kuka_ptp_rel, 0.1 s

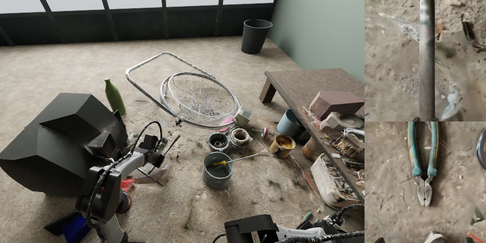R joints -87 72 48 -44 -14 -32, 57 -503 118, 26 -35 -90, -79 -61 0, 65. L joints -14 103 65 -23 5 16, 408 116 73, 44 -20 -88, -50 -87 -5, 10. Camera -64 -39 884, 68 3 -73, 3 -100 -2

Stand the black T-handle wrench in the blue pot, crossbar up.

R: GRIP(65.5)
L: PTP_REL {A1 -0.79, A2 -2.73, A3 0.09, A4 -2.46, A5 0.11, A6 4.96}
L: GRIP(0.0)
